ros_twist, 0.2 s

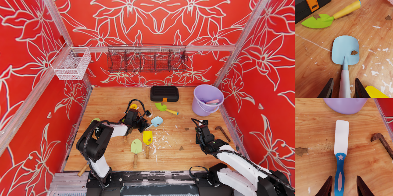R 236 -303 71, 60 -31 -73, -24 -95 21, 41. L 337 62 61, 42 -65 -63, -83 -55 1, 35. Camera -129 63 894, 64 0 -77, -1 -100 0

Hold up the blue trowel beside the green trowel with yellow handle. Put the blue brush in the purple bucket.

right_twist: {linear: {x: -0.003, y: -0.004, z: -0.110}, angular: {x: -0.01, y: 0.02, z: 0.00}}
right_gripper: {position: 0.042}
left_twist: {linear: {x: -0.002, y: -0.004, z: -0.105}, angular: {x: 0.01, y: 0.01, z: -0.01}}
left_gripper: {position: 0.034}
